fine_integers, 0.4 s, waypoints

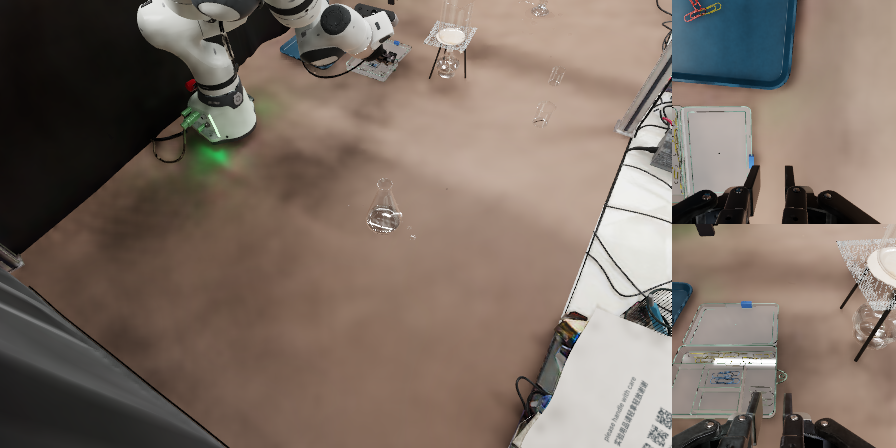R 290 -138 93, -1 67 -74, 100 1 0, 21. L 185 110 136, 2 3 -100, -1 100 3, 24. Camera 845 -1142 900, -36 44 -82, 83 55 -7
29008,-13775,9312,-17782,-17989,-6856,2052,18477,11009,13633,-159,31179,430,2404

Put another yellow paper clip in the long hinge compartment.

28796,-17495,10331,-18129,-18131,-6615,2035,18494,10211,13753,-21,31375,75,2435
